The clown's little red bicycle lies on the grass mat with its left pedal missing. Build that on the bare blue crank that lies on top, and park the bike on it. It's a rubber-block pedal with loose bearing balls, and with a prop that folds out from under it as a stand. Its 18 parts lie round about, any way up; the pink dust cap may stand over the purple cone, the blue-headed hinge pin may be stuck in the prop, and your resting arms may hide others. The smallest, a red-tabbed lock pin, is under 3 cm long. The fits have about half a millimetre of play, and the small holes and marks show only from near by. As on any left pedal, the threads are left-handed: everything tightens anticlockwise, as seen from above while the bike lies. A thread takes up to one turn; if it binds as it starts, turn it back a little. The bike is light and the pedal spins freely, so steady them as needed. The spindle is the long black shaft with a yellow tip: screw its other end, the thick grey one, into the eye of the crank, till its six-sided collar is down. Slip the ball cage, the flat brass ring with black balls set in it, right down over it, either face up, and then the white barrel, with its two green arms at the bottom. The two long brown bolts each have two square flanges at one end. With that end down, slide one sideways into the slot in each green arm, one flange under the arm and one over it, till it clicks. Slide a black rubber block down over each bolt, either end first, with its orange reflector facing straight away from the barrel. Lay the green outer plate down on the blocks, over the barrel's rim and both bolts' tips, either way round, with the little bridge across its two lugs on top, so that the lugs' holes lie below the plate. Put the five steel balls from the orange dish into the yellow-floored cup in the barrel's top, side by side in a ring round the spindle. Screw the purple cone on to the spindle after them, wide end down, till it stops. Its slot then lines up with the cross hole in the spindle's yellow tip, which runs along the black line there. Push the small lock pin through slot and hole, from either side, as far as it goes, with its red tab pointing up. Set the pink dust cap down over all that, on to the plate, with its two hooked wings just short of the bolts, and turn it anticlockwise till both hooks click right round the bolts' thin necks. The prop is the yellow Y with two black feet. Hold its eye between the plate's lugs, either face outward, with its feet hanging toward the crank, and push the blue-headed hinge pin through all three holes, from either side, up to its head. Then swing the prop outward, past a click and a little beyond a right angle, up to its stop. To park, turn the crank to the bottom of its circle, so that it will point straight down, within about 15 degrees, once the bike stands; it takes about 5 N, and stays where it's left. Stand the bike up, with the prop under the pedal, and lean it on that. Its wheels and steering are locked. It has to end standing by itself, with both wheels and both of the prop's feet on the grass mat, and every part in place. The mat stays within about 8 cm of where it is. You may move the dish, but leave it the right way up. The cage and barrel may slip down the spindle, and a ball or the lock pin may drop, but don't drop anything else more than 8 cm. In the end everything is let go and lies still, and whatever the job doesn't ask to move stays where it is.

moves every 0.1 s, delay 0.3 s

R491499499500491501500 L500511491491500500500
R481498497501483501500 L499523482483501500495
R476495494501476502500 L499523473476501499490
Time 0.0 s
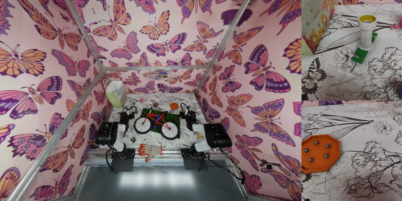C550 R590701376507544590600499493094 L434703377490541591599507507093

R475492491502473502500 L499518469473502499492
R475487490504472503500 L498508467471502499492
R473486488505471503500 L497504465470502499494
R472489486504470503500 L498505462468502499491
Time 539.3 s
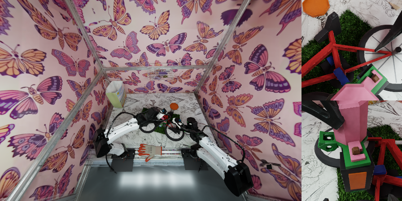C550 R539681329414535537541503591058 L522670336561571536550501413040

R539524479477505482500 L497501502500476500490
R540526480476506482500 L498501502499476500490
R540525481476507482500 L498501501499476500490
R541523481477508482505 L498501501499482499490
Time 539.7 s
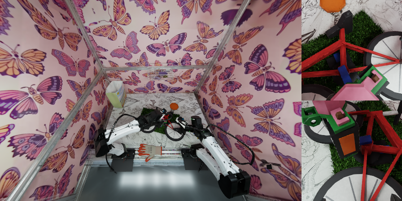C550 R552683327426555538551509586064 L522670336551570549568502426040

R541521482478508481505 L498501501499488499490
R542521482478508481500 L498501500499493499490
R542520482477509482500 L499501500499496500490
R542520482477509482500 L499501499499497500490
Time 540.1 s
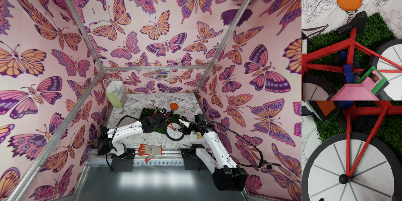C550 R563687326439572534560514579066 L522670336542570558579503439040

R542519482477509482500
R542518482477509482506
R542516482478510482506
R542516482478510482505
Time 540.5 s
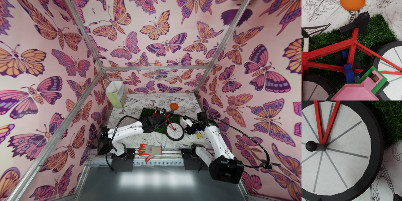C550 R577692325459589522572516567069 L522670336540570559582502443040

R542516481477511482500
R543516481476512483500
R544515482476513483500
R541514482477513484505
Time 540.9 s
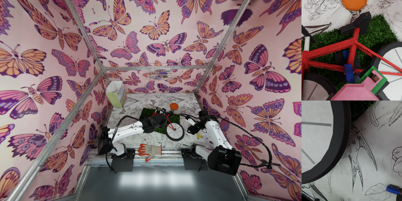C550 R590696324478597510581512558075 L522670336539570560583502444040

R536512482479511485505
R529510481481510488500
R519507483486507492500
R515506484487507494500
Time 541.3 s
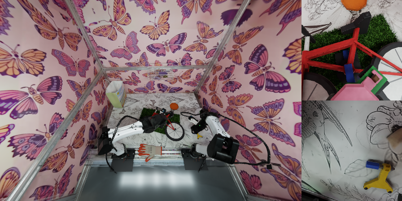C550 R602701323496600492588507547079 L522670336539570560583502444040

R513505485488506495500
R513506486488506495500
R511506485488506496500
R509505486489506497500
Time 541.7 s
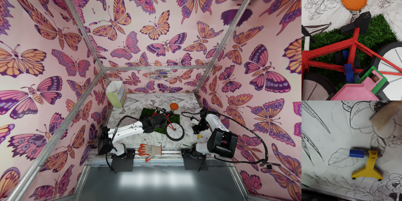C550 R608703321504599484591503541080 L522670336539570560583502444040

R509505487490506497500
R509504487490505497500
R508504486490505498500
R505503487492504499500
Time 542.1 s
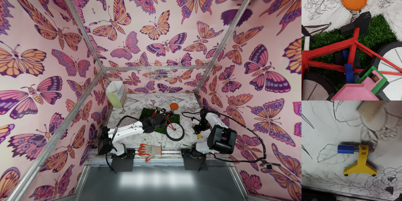C550 R612704321509597477593501538080 L522670336539570560583502444040

R502503487493503500500
R499502488493503500500
R499502488494503501500
R498503488494503501500
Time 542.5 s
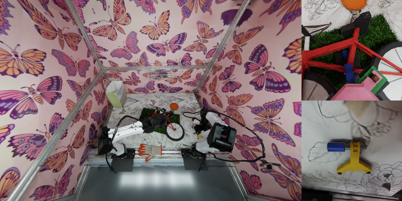C550 R615705320511596473594499535080 L522670336539570560583502444040

R498503488494502502500
R498502488494502502500
R498502489494501502500
R497501491496501501500
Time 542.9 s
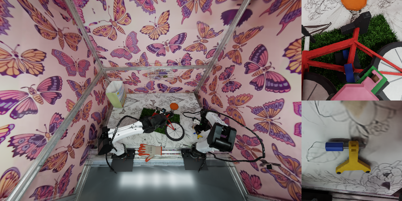C550 R615705320512595473594499535080 L522670336539570560583502444040

R498500494
R498500496
R499501497
R499501498
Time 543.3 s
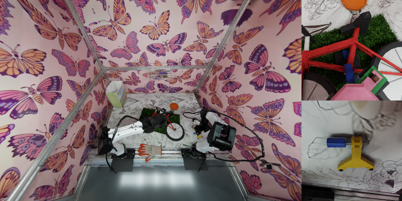C550 R615705318510594469594501533080 L522670336539570560583502444040

hold
hold
hold
hold
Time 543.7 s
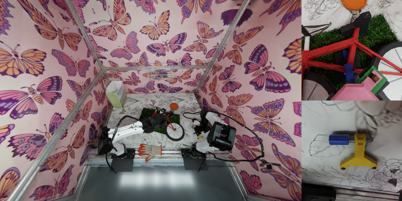C550 R615706317510594467594502533080 L522670336539570560583502444040

L500500500500500500518
L500500500500500500518
L499500500500500500516
L502494503
L504489504503499496500
L504489505503499496500
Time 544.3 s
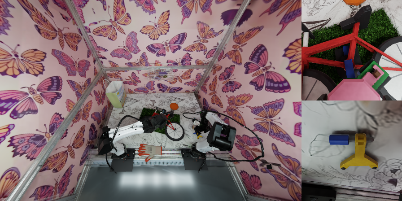C550 R615706317510594467594502533080 L521672335538572558582503443055

L504489504503499496500
L504489504503499496500
L503490504502499496500
L501492503502499497500
L500493502
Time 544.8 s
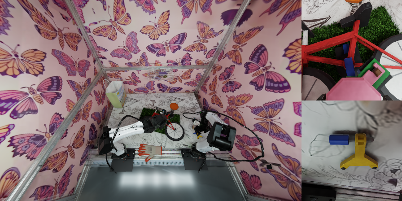C550 R615706317510594467594502533080 L521673335537573557582503443056

L500494501
L499495501
L499496501
L499497501
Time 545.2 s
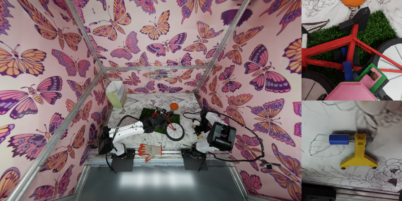C550 R615706317510594468594502533080 L522672336539571558582502443056

hold
hold
hold
hold
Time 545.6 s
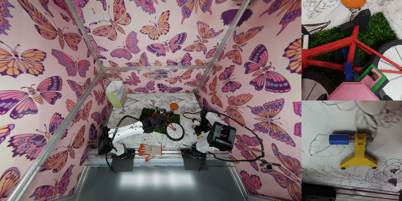C550 R615706317510594468594502533080 L522671336539571559582502443056

R504506503502499499500
R508512505503498498500
R509520499502499498500
R509522494
R507521493
R506518495499499500500
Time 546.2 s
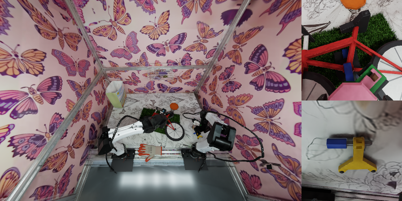C550 R615707317510594469594501533080 L522670336539570559583502444056

R505515497
R504514496
R503512495
R503511496498499501500
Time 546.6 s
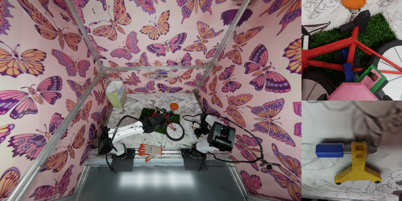C550 R617713314511594469595499532080 L522670336539570559583502444056

R503511497
R502512496
R501512495497500501500
R501510496497500501500
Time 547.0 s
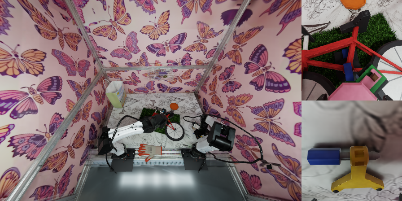C550 R617716313511594469595499532080 L522670336539570559583501444056

R502507497
R502505498
R501504498
R500503498
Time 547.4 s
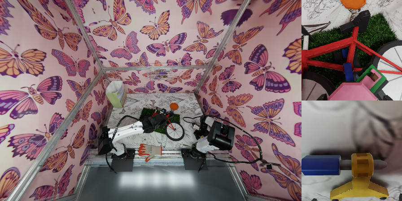C550 R617718312511594469595499532080 L522670336539570559583501444056

R500503497
R500503497
R501502498
R500501499
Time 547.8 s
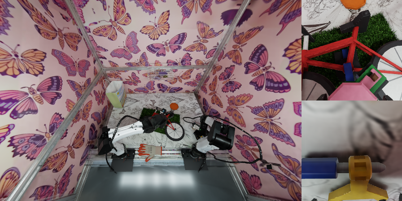C550 R617719312511594468595500532080 L522670336539570559583502444056

hold
hold
hold
R500500500500500500460
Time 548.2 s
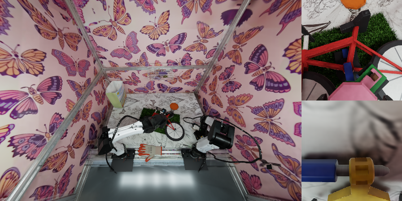C550 R618720312511594467595501532080 L522670336539571559583502444056

R500500500500500500460
R500500500500500500460
R500500500500500500460
R500500501500500500460
R500500500500500500460
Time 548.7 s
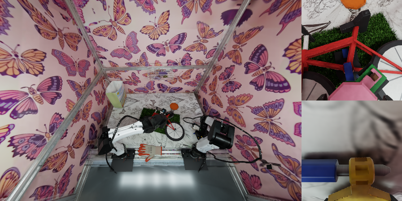C550 R618720312511594467595501532056 L522670336539571559583502444056

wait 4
R497493496498500501490 L495502492499500501500
R495486492496500502490 L489504485499501503500
R494474496497503495490 L484505475497508505494
R495463504499505487490 L482510468496515508494
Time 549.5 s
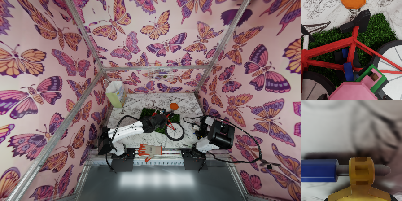C550 R618720312511594467595501532056 L522670336539571559583502444056

R492458518505504480490 L481514468494521511490
R488458524509503477490 L484517469493525512494
R491470516507504482490 L490517477494521511500
R488472514510504483490 L491517477494521510494
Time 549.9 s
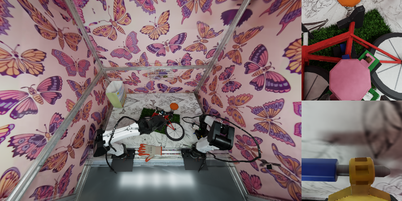C550 R616714312515592465594497533056 L518667330543571556578502438050

R485471516512503482490 L490516478494522509494
R485473516512502484490 L490514481495518507500
R483470518516502485490 L490511480495520505494
R482469517519502484490 L490511479495522505494
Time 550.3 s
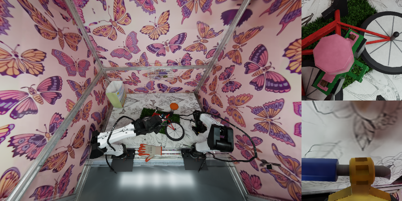C550 R611707318532590471591478535056 L516668323547576544564505423042

R484472514517501487490 L491512482495519505500
R480470514520501489490 L492513483495520504500
R479468513523502490490 L493514484495523504500
R482472512520501491490 L494514487495519504500
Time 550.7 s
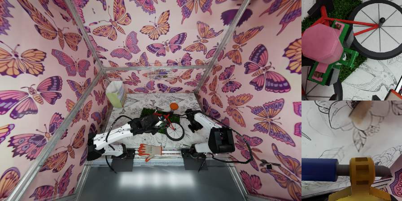C550 R603700324546587485585462537056 L513667320552578535550505413035

R479471512523501494490 L496517494496521502500
R476471511526501495490 L499519499496524500500
R469470511531499497490 L499518500496519500500
R467470511534499499490 L503516496496515500500
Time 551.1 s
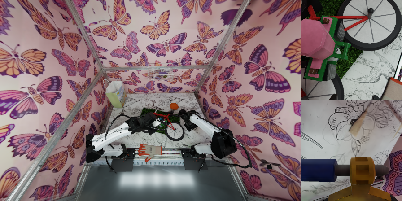C550 R596694327554584501579449533056 L511667318555580525535505406035

R469474509534501502490 L506514491496511500500
R468477509535502504490 L505514492496507500500
R468481506535501507490 L504514493496505501500
R467485504535501509490 L503514494496504501500
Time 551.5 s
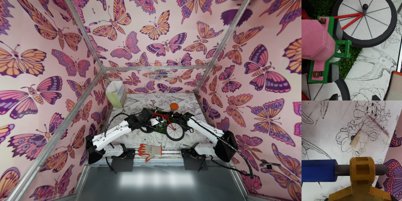C550 R585689329555580524575440526056 L509668320558579517523504403035

R468488501534500512490 L503511496497503501500
R468490500533500515490 L503506497
R469491498532499518490 L502501499
R469490497531498520490
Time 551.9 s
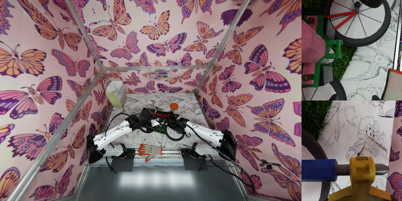C550 R575686329551573545576437516056 L510670319559580513519503402035

R470490494528497523490
R469489493527496525490
R468489492524495527490
R467490491522494528490
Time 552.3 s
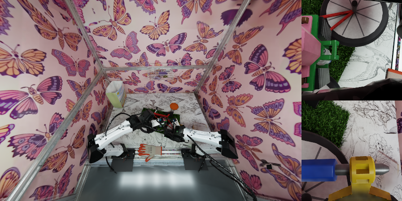C550 R563686325539563568582443506056 L511672318559580511517501401035

R463491490520494530490
R459492490518493532490
R456495491515492530490
R454499492513491526490
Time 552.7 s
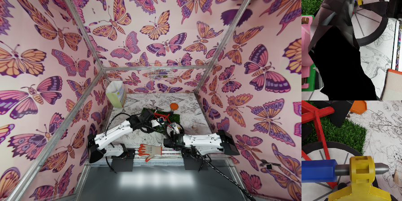C550 R554686320520555581591458506056 L511672318559580511517501401035

R458500495510493522490
R461500498509495519490
R463497501508496518490
R463496501508496516490
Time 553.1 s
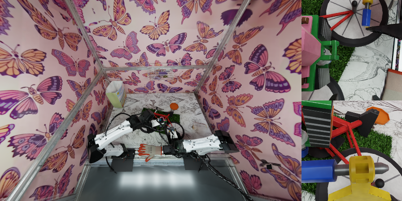C550 R543688316500548588597478512056 L511672318559580511517501401035

R465496502508496515490
R468496503508497513490
R472496504507498512490
R474494505507499511490
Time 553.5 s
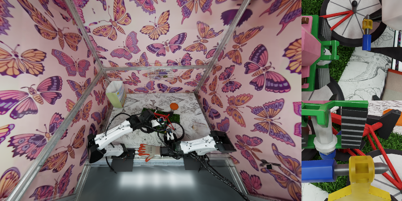C550 R534690316491544589598490516056 L511672318559580511517501401035

R478493505507499511490
R484492505506500509490
R490493506505501507490
R493494508505501505490
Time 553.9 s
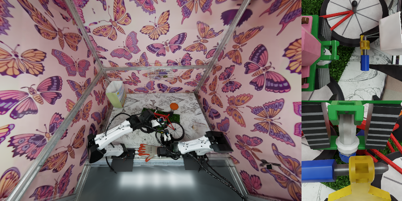C550 R527693316484541590598495519056 L511672318559580511517501401035

R496496508504502504490
R497497509504502504490
R496497509504502504490
R497496508504502504490
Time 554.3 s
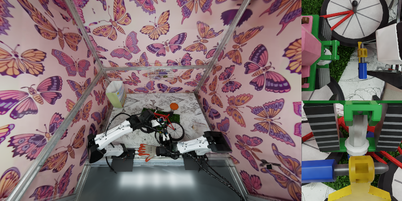C550 R524693317482539590598497520056 L511672318559580511517501401035

R496494506503501504490
R496492504503501505490
R496492503503501505490
R497492503503502505490
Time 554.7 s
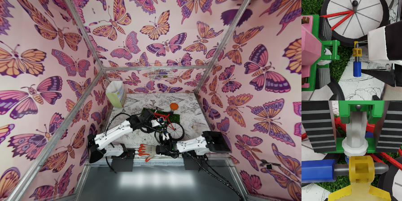C550 R525695319483539591598496520056 L511672318559580511517501401035

R497492503503502505490
R498493503502502504490
R499494502502502504490
R499495501501501503490
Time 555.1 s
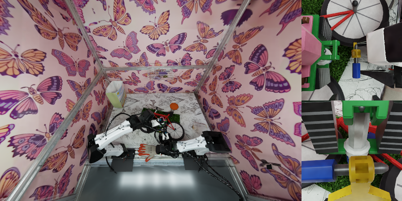C550 R524695319482538591598497520056 L511672318559580511517501401035

R499496501
R499497500
R499498500
hold
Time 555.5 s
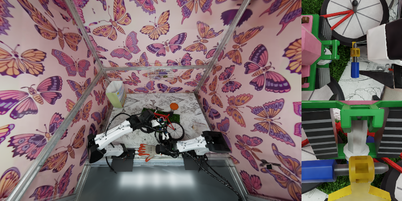C550 R524694320483536592598498519056 L511672318559580511517501401035

hold
L505501503501499498493
L510501505502499495493
L514508505502499495493
L516510505502499495500
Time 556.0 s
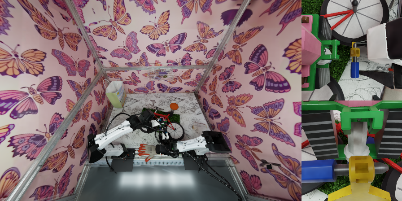C550 R524693320483536592598499519056 L510672318558580511517501401033

L515508504502500495500
L514508504502500496500
L513508504502500497500
L512509504
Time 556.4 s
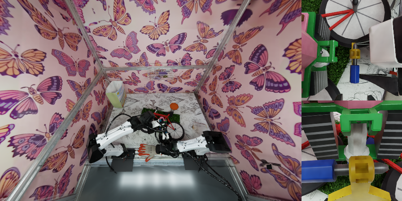C550 R524693320483535592598500519056 L512675318560579512518501402026

L510507504501500499500
L510507505
L510507504
L511508504
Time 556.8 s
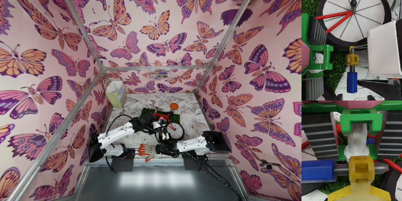C550 R524693320483535592598500519056 L514678318561579512517501402026

L509506504
L508503504
L507501504
L506501503
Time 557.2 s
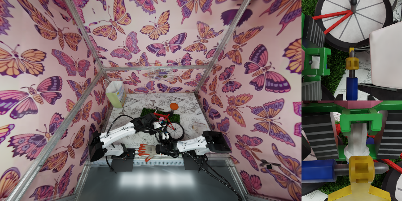C550 R524693320483535592598500519056 L515680318560579512517501402026

L505501503
L505501503
L504501502
L503501501
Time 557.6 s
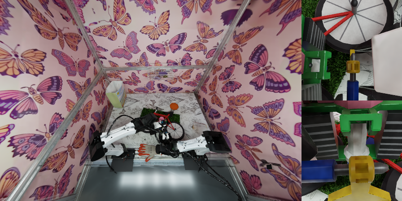C550 R524693320483535592598500519056 L516681318561579512518502402026

L502500501
hold
hold
hold
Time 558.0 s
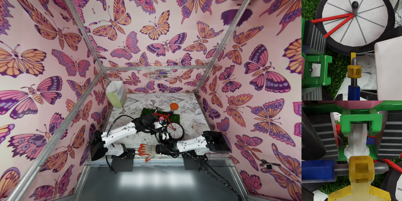C550 R524693320483535592598500519056 L517681319561578513518502402026

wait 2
L499500500499500501500
L499499500
L500498500
L500496499
L500495499
L500494500500500500475
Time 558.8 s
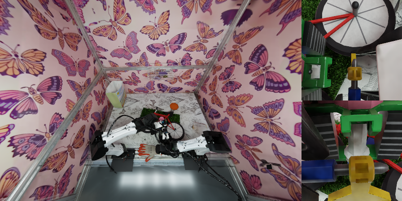C550 R524693320483535592598500519056 L517682319561578512518502402026

L501494501500500499475
L501494501500500499490
L502494500500500499491
L502494499500500499491
